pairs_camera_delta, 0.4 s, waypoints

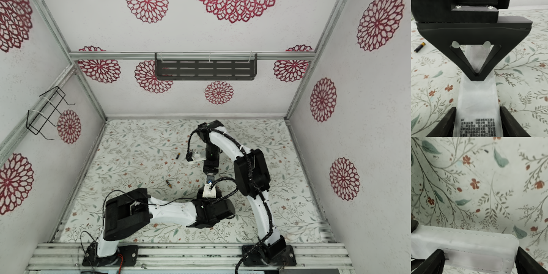R 25 153 921, -4 76 64, 7 -64 76, 81. L 20 229 868, 6 -38 92, 100 6 -4, 49. Camera 887, 0 -64 -77

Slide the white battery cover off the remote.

R: position x=-1 y=+8 z=-9 rotation rx=-5.4 ry=-1.2 rz=+2.4 grip=-5 | L: position x=-6 y=+23 z=+16 rotation rx=-4.0 ry=-1.5 rz=+3.2 grip=-43
